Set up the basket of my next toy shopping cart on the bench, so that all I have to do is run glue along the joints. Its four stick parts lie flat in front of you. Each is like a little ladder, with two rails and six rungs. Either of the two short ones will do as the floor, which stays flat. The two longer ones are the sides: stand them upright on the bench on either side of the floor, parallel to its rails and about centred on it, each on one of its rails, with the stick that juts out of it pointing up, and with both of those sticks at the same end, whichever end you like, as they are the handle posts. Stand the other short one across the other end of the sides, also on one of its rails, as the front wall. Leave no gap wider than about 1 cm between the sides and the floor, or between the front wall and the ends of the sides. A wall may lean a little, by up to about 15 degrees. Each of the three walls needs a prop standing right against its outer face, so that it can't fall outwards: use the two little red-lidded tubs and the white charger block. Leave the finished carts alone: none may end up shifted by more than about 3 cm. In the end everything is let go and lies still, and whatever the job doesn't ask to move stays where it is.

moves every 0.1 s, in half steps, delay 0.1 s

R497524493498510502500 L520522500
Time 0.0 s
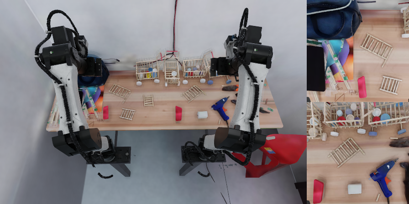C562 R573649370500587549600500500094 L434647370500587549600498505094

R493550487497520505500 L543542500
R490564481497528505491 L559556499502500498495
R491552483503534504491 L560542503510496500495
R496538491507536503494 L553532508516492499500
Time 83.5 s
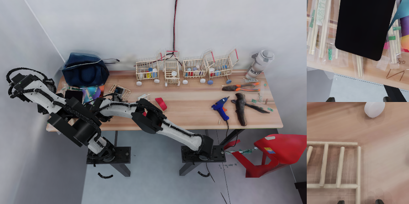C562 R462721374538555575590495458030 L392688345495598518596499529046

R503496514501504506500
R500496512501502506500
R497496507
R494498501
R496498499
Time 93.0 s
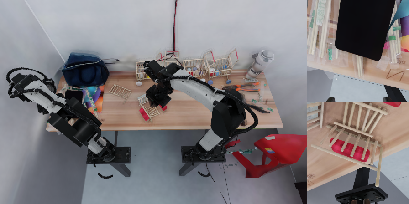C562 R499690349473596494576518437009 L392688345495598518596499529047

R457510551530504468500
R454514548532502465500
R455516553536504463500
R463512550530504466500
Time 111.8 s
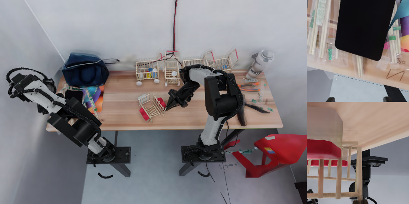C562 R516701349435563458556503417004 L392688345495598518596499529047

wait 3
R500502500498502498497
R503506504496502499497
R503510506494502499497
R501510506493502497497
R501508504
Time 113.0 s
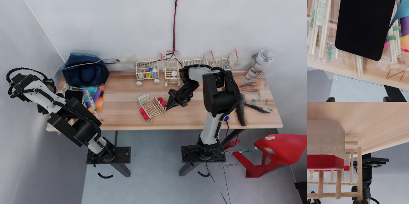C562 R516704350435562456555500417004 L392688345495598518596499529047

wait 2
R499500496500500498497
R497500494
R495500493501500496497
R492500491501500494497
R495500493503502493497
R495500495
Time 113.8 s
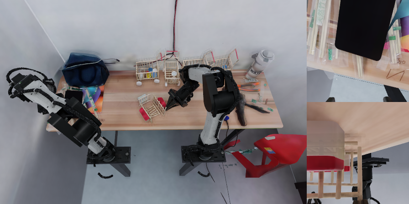C562 R516704350435562456555499416004 L392688345495598518596499529047

R497500496
R497500496506500497497
R497500496506500497497
R497502496506500497497
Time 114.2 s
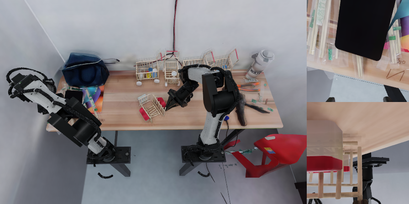C562 R515704350435562456555497416004 L392688345495598518596499529047

R500502498506500497497
R500502500506500499497
R502504502
R502504502
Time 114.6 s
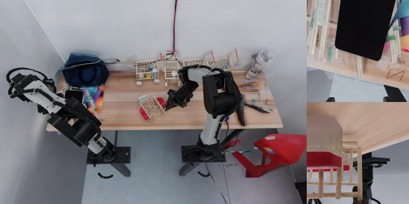C562 R515703349435563457554499416004 L392688345495598518596499529047

R502504500
hold
hold
hold
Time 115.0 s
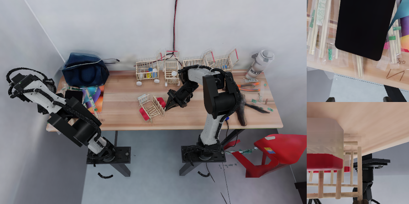C562 R515704349435563458554499416004 L392688345495598518596499529047

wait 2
R500500500498500500497
R500502500494500501497
R500504500
R500506500
R500506500
R500506500
R500506500
R500506500
R500506500496500501528
R500504500496500501528
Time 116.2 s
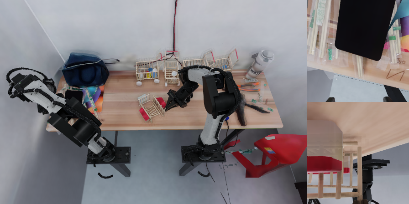C562 R515704349436563457554498416011 L392688345495598518596499529047

R500500502498500500520
hold
hold
R498494500
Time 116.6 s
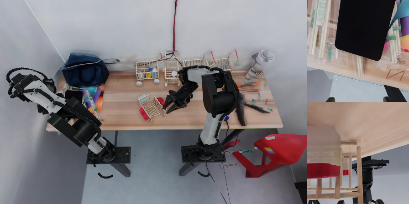C562 R515705349436563456554497416030 L392688345495598518596499529047

R501486504504502501500
R505478505509502502500
R509466506515504503500
R512454508521506504500
R514438510527508505500
R516434509530508506500
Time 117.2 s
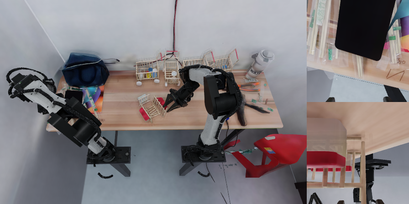C562 R516701351434565463553505415030 L392688345495598518596499529047

R517436505531508500500
R517440505531506494500
R517444503533504481500
R519448504533504471500
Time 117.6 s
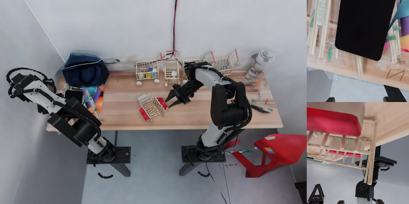C562 R518692352433570475551519416030 L392688345495598518596499529047

R520452508533504461500
R518452509534504457500
R520456510534506453500
R525456512535508450500
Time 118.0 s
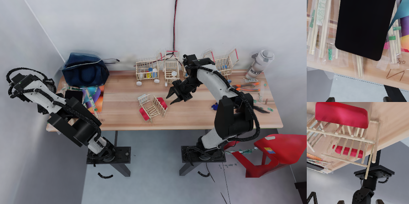C562 R519685353446583486557523421030 L392688345495598518596499529047

R525470512525510463500
R523480512518510476500
R520490510511512486500
R514490510511508492500
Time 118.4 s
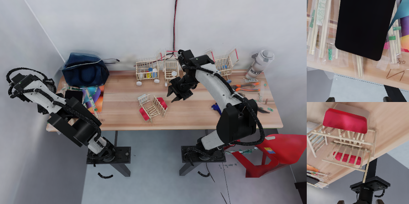C562 R521683354457590492559521422030 L392688345495598518596499529047

R510488510511508494500
R508488511511506496500
R506488509512506498500
R502488508510504500500
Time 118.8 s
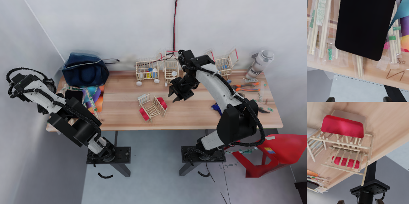C562 R522682354460591494558521421030 L392688345495598518596499529047

R500494508506502501500
R496498509
R496500509
R495500507
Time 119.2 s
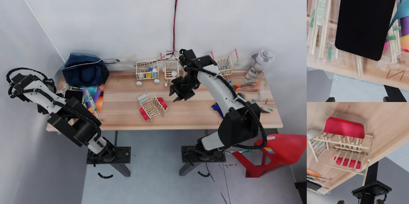C562 R522681354460592497557522421030 L392688345495598518596499529047

R495502507
R495502505
R496502503
R498502502
hold
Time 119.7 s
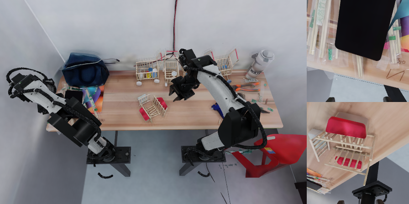C562 R522681354460592497557523421030 L392688345495598518596499529047

hold
hold
hold
hold
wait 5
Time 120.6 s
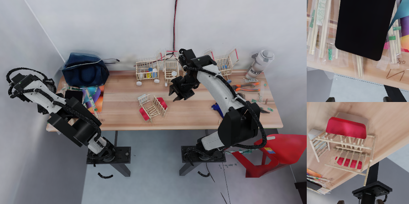C562 R522681354460592497557522421030 L392688345495598518596499529047

hold
hold
hold
hold
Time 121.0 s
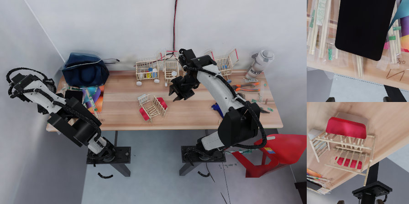C562 R522681354460592497557522421030 L392688345495598518596499529047

hold
hold
hold
hold
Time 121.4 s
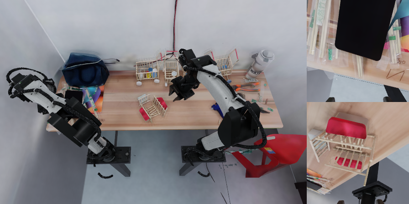C562 R522681354460592497557522421030 L392688345495598518596499529047

hold
hold
hold
hold
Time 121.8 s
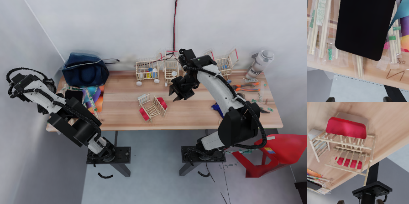C562 R522681354460592497557522421030 L392688345495598518596499529047

done
